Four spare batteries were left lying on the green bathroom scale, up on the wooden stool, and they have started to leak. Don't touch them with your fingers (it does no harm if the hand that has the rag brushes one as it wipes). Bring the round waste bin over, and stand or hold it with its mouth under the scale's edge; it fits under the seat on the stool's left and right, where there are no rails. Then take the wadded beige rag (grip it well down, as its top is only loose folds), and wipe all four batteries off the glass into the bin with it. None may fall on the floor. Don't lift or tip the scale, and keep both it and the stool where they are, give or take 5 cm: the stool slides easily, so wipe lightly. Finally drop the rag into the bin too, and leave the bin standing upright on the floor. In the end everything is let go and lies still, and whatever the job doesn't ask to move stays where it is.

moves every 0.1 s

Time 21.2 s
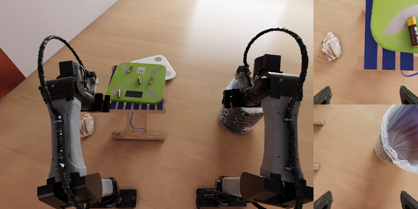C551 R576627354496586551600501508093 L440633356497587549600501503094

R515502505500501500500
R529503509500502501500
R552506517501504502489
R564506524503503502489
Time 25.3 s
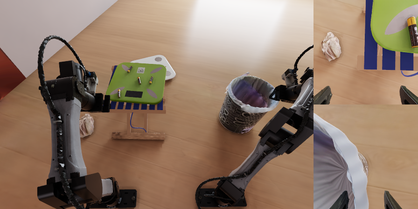C551 R641654381495586551599512489049 L440633356497587549600501503094

R504495518506502493500
R503493510504502495500
R502488506504502495460
R499488504503501496460
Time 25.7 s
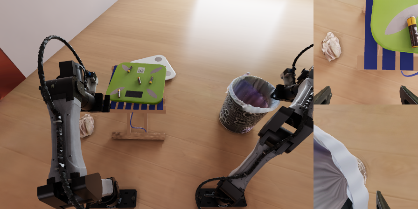C551 R642655384497585553599510489019 L440633356497587549600501503094

R499489503502501497471
R499489502502501497492
R499489502502501497493
R499490501502501497493
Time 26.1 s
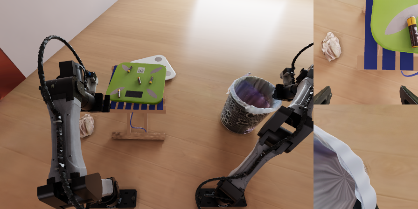C551 R642655384498585553599509489008 L440633356497587549600501503094

R499490501503501498493
R498491501
R498491502
R498492502
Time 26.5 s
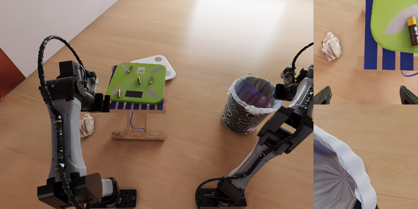C551 R643654384501585553599506488008 L440633356497587549600501503094

R497494502
R497495502
R497495502
R498496502
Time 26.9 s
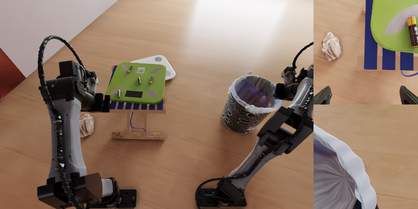C551 R643653384502584554599506487008 L440633356497587549600501503094

R498498502
R499499502
hold
hold
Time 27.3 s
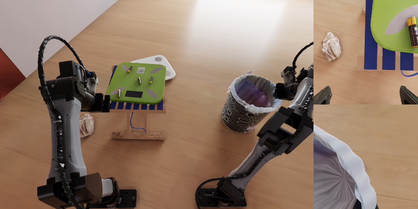C551 R642653384500584555599508488008 L440633356497587549600501503094

hold
hold
hold
hold
hold
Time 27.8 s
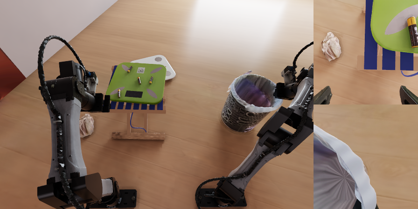C551 R642652385500583555599507488008 L440633356497587549600501503094

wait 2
R492494500
R485487500
R465487501
R447489500499500500493
R431494499
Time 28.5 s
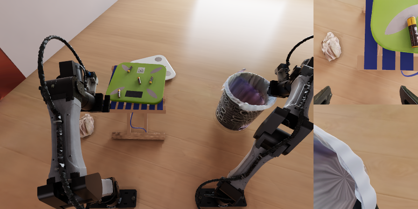C551 R630649385498583555599509491008 L440633356497587549600501503094

R428499500498502500493
R432504503498504499493
R437508504498506498493
R442509504498507497493
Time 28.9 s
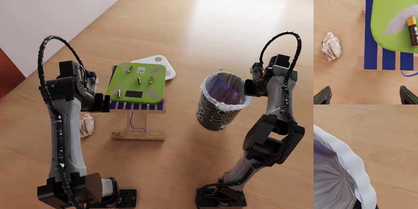C551 R605648386494584554599510495008 L440633356497587549600501503094

R444508504498508497493
R448506504499508497493
R450505504500508497493
R453506504500508496493
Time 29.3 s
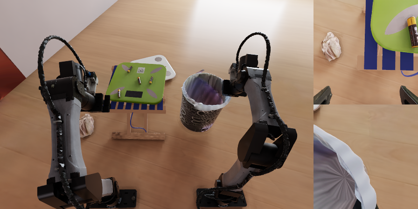C551 R582649386494585552599510495008 L440633356497587549600501503094

R455506505500509496493
R459506506501509496493
R461506506501509496493
R464506506502509496493
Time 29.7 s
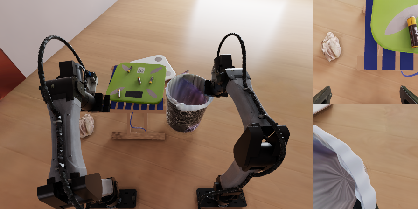C551 R563650387494586551599510495008 L440633356497587549600501503094

R465506507502508496493
R471506508502508496493
R471506510502506497493
R488510512502507497493
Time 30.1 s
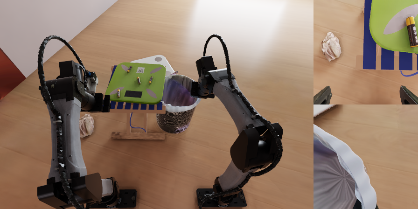C551 R548650385495586551599509494008 L440633356497587549600501503094

R502512513502507496493
R509514512502506496493
R508517511502505495493
R508517510502505495493
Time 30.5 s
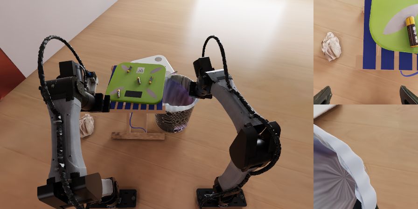C551 R547652386495586552599510492008 L440633356497587549600501503094

R508514510501504495493
R508509510502504495493
R507508511502503495493
R507508511502503495493
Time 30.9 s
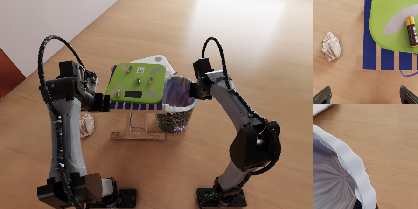C551 R547653386496586551599510491008 L440633356497587549600501503094

R507508510502503495493
R506508509502503496493
R505507506501502497493
R503504503
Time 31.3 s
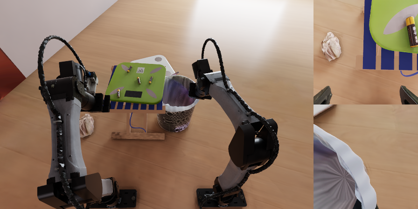C551 R549655388500585553599507489008 L440633356497587549600501503094

hold
hold
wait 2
R500503499 L490510494502498500500
R500505499 L480519488505496501500
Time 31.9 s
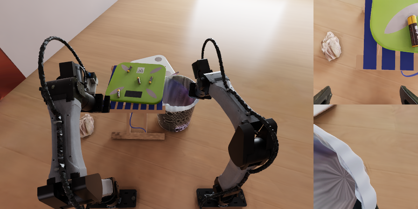C551 R549655389500585553599507489008 L439636355497588548600501504094

R500505499500500500540 L464537486510494501500
R500504499500500500540 L455544492516494502500
R501505497499500499528 L451550510519494504500
R502506493496499499500 L451550528522496505500
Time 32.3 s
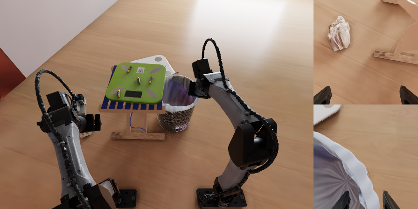C551 R548654391500582557599509488047 L425655348491585552598500518094

R502496484495499498500 L451548543524497507500
R501485477495499498500 L449545549525496508500
R502468471496499498500 L448542553525496509500
R504449468 L447539554525495509500
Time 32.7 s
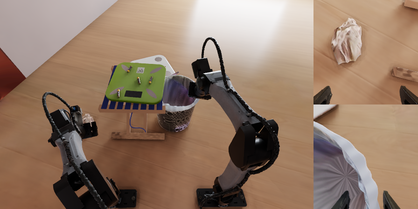C551 R548651387500584554599508489047 L411678357485578561597499526094

R522449474 L453526548524495509500
R540460479499500498500 L460513542522495508500
R562476486497500497500 L473494531519497508500
R577483493497499497500 L482486522514499506500
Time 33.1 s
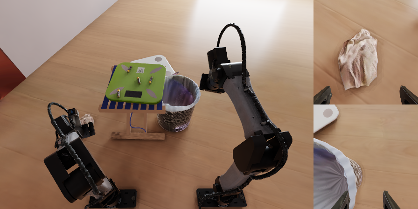C551 R561637385502582557598509484047 L401686366478568570595500530094

R572483496498496497500 L491486513510500504500
R563483499499493498500 L495491507506500502500
R539491500498491498500 L497495504504500501500
R522500500496491499500 L498497503503500500500
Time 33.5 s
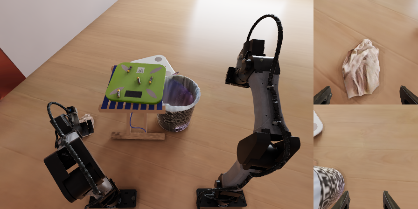C551 R584630386506579561598507482047 L399683369476564573595501531094

R506506497494491500500 L499498502
R500505497495493500500
R499504496496495500500
R500504495496497500500 L500502499
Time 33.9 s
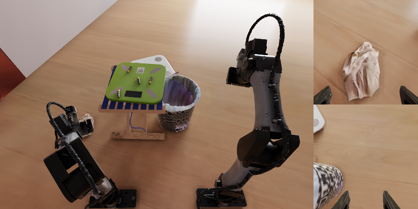C551 R584631387503580560599507487047 L399682369476562575595501531094

R500504496496498500500 L500502499
R501504496497498500500 L500502499
R501504497497498500500
R501504497
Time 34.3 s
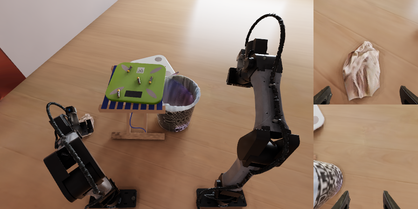C551 R584631386502581558599507488047 L399683369476562574595500531094

R500503499
hold
hold
hold
